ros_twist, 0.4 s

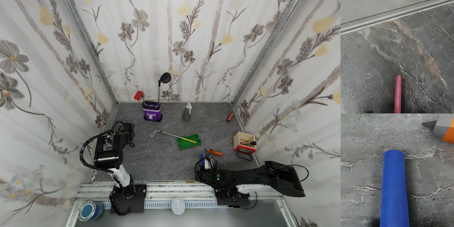R 146 -169 18, 69 4 -72, 6 -100 1, 53. L 319 445 25, 24 62 -75, 94 -34 2, 35. Camera -112 73 897, 63 -2 -78, -1 -100 1

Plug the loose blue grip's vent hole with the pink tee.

right_twist: {linear: {x: 0.001, y: 0.000, z: -0.001}, angular: {x: 0.00, y: 0.00, z: 0.00}}
right_gripper: {position: 0.052}
left_twist: {linear: {x: 0.000, y: -0.001, z: 0.000}, angular: {x: -0.01, y: 0.01, z: 0.00}}
left_gripper: {position: 0.036}
